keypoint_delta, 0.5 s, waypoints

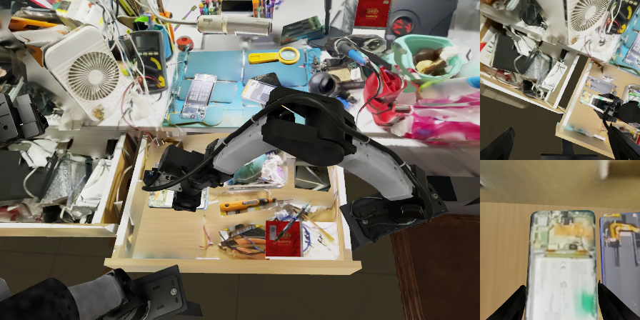R -212 794 306, -53 85 3, 3 -1 100, 69. L -394 409 274, -17 87 46, 94 1 33, 92. Camera 714, -5 89 46, 100 6 0

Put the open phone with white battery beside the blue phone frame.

R501518501504501504501501490 L500500500
